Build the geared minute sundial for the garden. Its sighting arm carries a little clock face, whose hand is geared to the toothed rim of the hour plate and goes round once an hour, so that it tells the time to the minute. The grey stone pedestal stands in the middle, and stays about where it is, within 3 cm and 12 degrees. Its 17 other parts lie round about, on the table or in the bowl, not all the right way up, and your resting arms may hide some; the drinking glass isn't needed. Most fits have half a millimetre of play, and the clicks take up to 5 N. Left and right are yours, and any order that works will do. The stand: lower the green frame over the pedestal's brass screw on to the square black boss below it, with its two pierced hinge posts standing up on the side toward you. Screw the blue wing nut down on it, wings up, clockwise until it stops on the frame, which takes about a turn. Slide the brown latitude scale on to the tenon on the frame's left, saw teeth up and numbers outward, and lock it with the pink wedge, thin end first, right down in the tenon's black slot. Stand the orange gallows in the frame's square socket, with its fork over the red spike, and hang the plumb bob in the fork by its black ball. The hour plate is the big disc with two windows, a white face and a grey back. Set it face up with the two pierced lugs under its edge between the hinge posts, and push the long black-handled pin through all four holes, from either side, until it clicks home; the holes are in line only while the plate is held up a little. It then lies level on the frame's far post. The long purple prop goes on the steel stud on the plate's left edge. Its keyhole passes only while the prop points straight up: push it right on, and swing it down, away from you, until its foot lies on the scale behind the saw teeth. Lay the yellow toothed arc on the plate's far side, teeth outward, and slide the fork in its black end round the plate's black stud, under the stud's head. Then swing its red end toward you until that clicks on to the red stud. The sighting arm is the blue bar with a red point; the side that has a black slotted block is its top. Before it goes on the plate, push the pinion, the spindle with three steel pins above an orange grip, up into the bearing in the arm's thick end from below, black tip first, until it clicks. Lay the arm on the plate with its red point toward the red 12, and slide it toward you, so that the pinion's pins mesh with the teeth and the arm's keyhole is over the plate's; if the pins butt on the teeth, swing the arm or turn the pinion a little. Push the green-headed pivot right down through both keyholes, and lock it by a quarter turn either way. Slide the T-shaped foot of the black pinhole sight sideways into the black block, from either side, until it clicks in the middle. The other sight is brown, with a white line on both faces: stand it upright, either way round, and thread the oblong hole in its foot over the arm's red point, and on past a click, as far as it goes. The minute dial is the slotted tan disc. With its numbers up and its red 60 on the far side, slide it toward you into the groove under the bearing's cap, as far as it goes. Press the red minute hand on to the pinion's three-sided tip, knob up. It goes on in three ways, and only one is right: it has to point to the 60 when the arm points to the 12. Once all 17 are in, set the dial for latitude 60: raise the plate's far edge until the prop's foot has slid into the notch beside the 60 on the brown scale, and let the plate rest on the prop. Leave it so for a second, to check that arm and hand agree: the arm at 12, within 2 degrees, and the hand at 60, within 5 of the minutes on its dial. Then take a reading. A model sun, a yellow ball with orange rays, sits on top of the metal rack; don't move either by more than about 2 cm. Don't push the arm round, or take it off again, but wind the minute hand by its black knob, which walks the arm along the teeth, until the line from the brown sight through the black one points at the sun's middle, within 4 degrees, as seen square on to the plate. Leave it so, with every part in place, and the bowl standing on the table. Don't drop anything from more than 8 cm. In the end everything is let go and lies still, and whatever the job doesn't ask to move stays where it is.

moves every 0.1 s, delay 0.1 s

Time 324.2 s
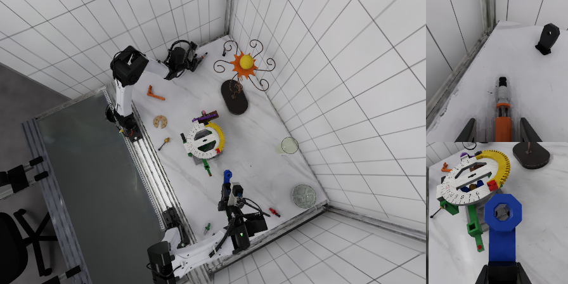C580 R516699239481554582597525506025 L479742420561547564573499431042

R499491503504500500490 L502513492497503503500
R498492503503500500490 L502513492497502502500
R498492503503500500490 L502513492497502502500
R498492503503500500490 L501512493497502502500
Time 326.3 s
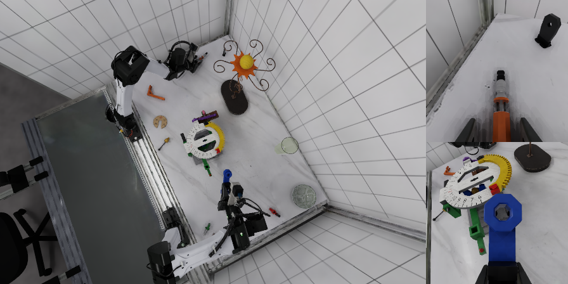C580 R516698240480552583596526507025 L479744419561549562572499431042

R500496500 L500503497
R500496500 L500503497
R500497500 L500503497
R500497500 L501503497
R500497500 L500503497
R500497500 L500502497
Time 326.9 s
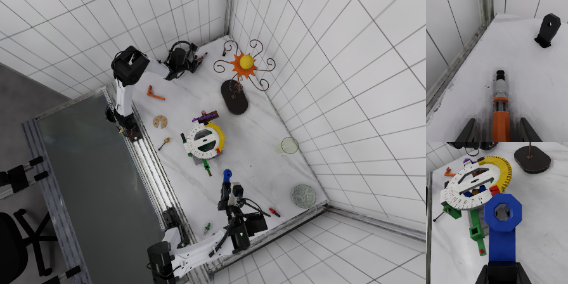C580 R516697240480551584596526507025 L479744419561549562572499430042

R500497500 L500502498
R500498500 L500503498
L500502498
L500502498
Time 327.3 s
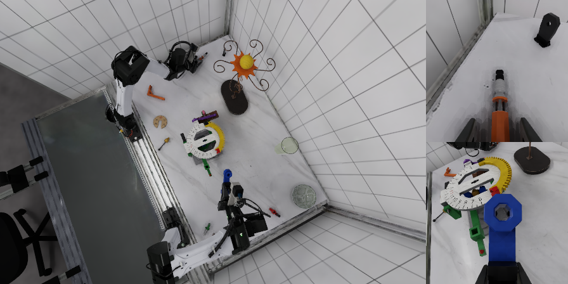C580 R516697240480551584596525507025 L479744419561549562572499430042

L500502498
L500502498
L500502498
L500502499
L499502499
L499502499
hold
L499502500
L499502499
L499502500
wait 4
L499501500500500501460
L499501499500500500460
L499501499500500500481
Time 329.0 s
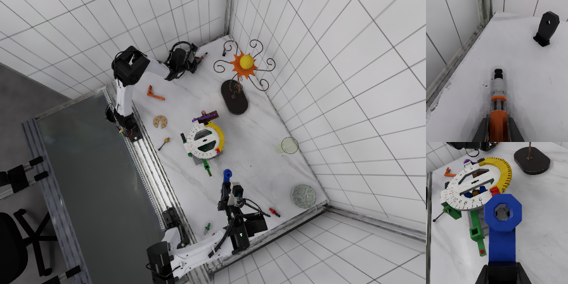C580 R516697240480551584596525507025 L479745419561549562572499430016

L499501500500500500485
L499501500500500500485
L499501500500500500485
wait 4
R499498509499503507490 L500487497499501500490
R498496519497507515490 L501473494498503500490
R495495527496508520490 L501469480494508499490
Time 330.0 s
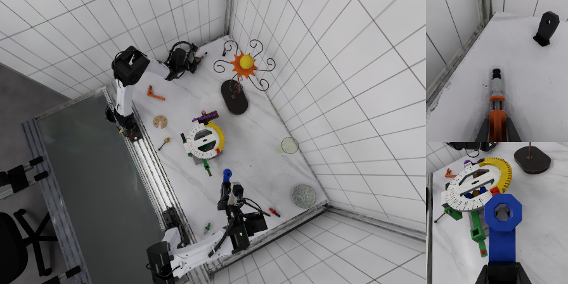C580 R514697242479551583595531505025 L479745418561550561571499430016

R495494529496509521490 L501466466492513497490
R498494524496508519490 L501466464493514495490
R498494524496508518490 L501468461492516494490
R498493525496508519490 L502469459492517493490
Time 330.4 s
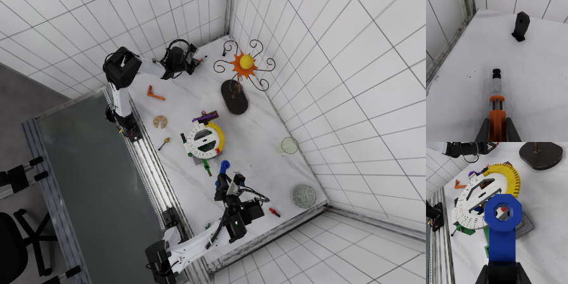C580 R511695251474550582587549498025 L479739409568554549562491422016

R497495527496507519490 L502468457492517493490
R497496528496507519490 L502465455493518493490
R498498528496507520490 L502464455493518492490
R499499528496507520490 L501466455493518493490
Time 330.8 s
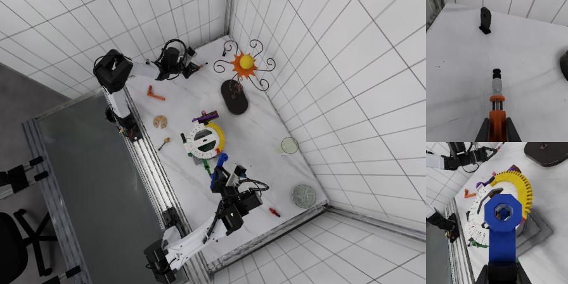C580 R507692259469548582577563492025 L478733396577554532549481415016

R500499529496507520490 L500468453492519493490
R499498530496507520490 L499468452492519493490
R500498528497506517490 L499471455492518493490
R500498529497506517490 L499470453492518493490
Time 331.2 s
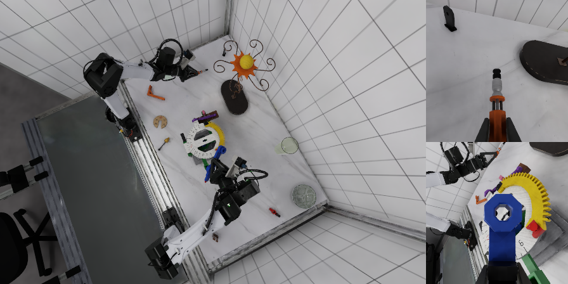C580 R503691266463545581562577486025 L478727384584552515534471411016

R501497531496506518490 L499470451492519492490
R502497529497506516490 L499472454493517493490
R501497530497506517490 L499471453492518493490
R500497531497506517490 L498470452492518492490
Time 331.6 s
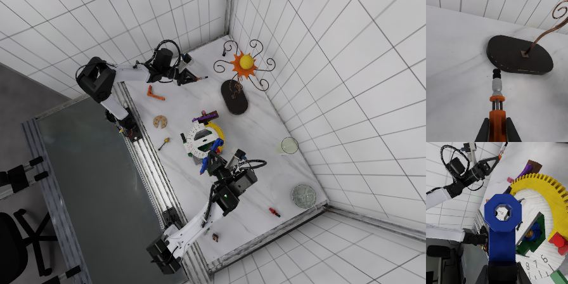C580 R500689274459542581547586480025 L478722372587548498519462410016

R501498529497506515490 L497472456492517493490
R501498531497506516490 L496471454491517493490
R501496532497506517490 L497470452491518493490
R502497530498505514490 L497472455491516493490
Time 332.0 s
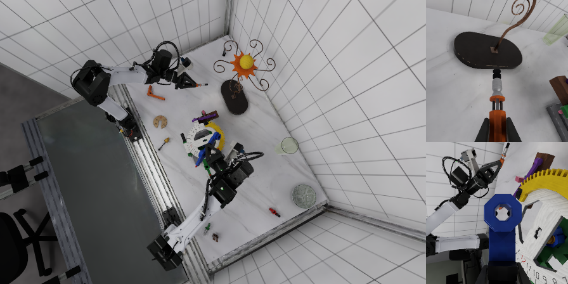C580 R496688281455538581530592474025 L478717360588543481503453412016

R499499529497504514490 L497470454491517493490
R497501528496504513490 L496468454490517492490
R497502525497504511490 L496469458490515493490
R502502519498503506490 L496466457491516492490
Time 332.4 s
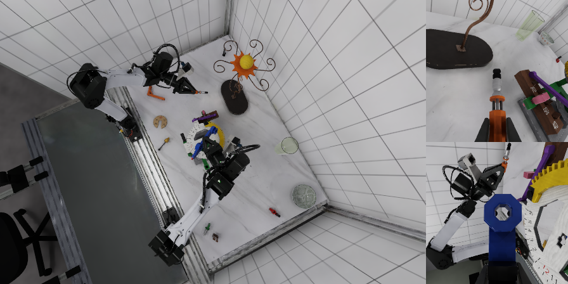C580 R492687288451534580514594469025 L478712348586536464487447416016

R508503513500503502490 L497465456491517491490
R511504510 L497467459492516492490
R511504509501502498490 L495469456491517492490
R510504508502502498490 L494470454491517491490
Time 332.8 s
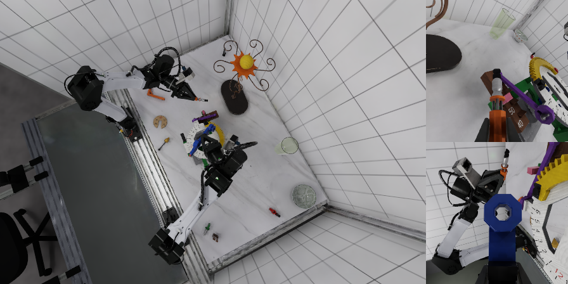C580 R491687289450533580510594467025 L478706337582528449473441424016

R510504508502502497490 L494473457492516492490
R510505508502502497490 L495470457493516491490
R510506507501502497490 L496467459493516491490
R510506507501502497490 L496467461494515491490
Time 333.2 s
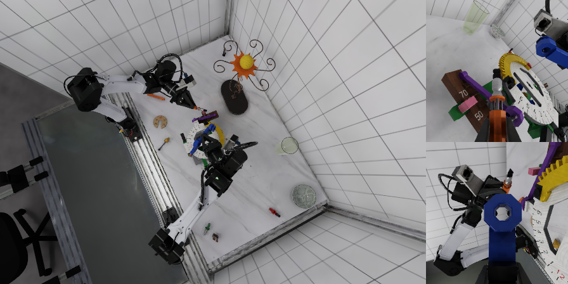C580 R491686289450533580510594467025 L478703324574520436460436434016

R509506507501502497490 L498472465494513493490
R509506507501501497490 L500477470495511494490
R509506507501501497490 L501482474495509496490
R509506507501501497490 L501486480496507497490
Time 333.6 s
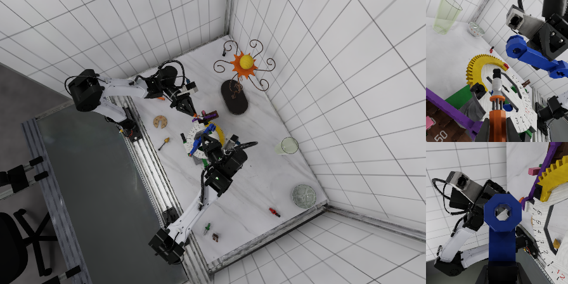C580 R491686289450533580509594467025 L479698314567513427450435443016

R509506507501501497490 L503489489497504499490
R509506507501502497490 L505490495499501499490
R509505506502501497490 L507489498
R507503504502501497490 L509487499501499498490
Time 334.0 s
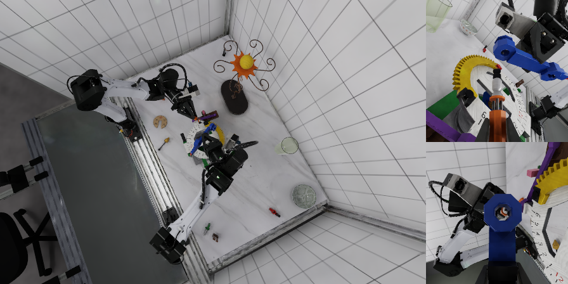C580 R492687290450533580509594467025 L480698312564512424449433446016

R506501503502501497490 L511486498502499497490
R505501503501501497490 L511485497502500497490
R505502503501501497490 L509487496
R505502503501501497490 L507488498
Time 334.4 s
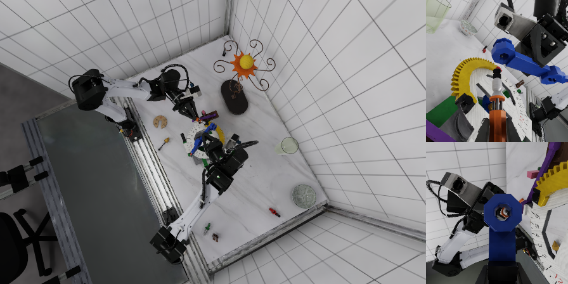C580 R492687290450533580510594467025 L483697311564512424449434446016

R505502503501501497490 L504489500
R505502503501501497490 L503489501
R505502503501501497490 L503489501
R505501503501501497490 L503489501
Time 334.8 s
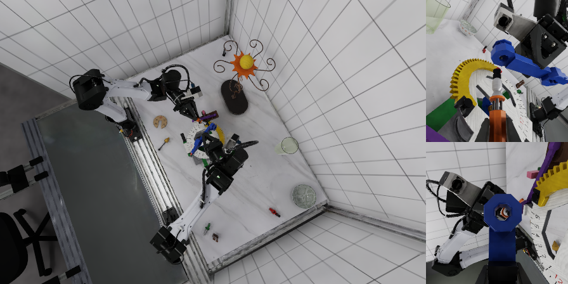C580 R492688290450533580510594468025 L483697311564512424449434446016

R504500502501501497490 L503489501
R503500501 L503489501
R502500501 L503490500
R502500501 L501493500
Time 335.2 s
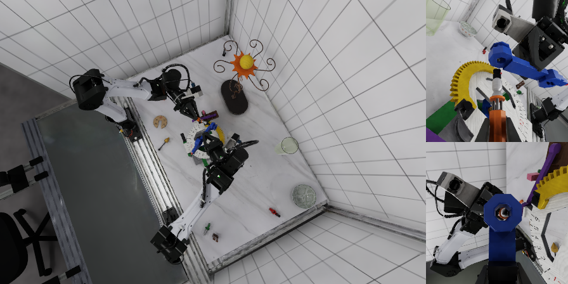C580 R493688291451533581511594468025 L484696311564512425448434445016

R502500501 L500495499
R502500500 L499496499
R502500500 L499496499
R502500500 L499496499
R502500500 L499496499
R502500501 L499496499
L499496499
L499496499
